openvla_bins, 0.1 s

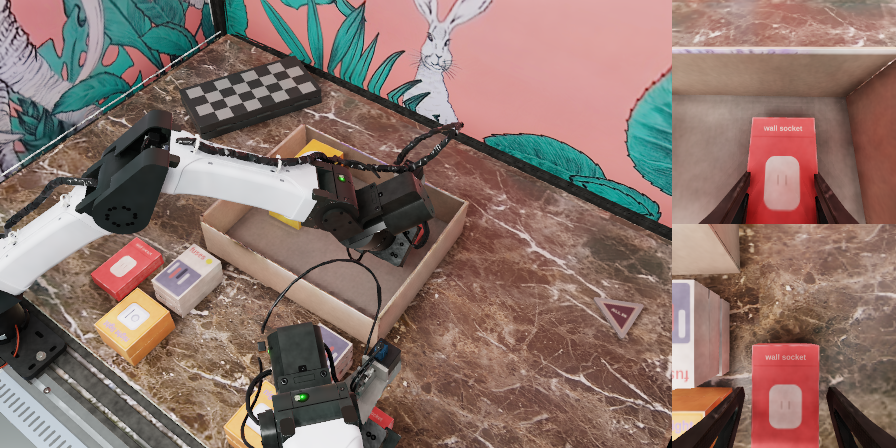R 22 256 779, 28 32 91, 80 45 -40, 76. L 93 18 1014, 36 7 93, 82 44 -36, 52. Camera 813, 0 -65 -76

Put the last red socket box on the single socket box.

128 128 128 128 128 128 204 127 118 116 128 127 129 120
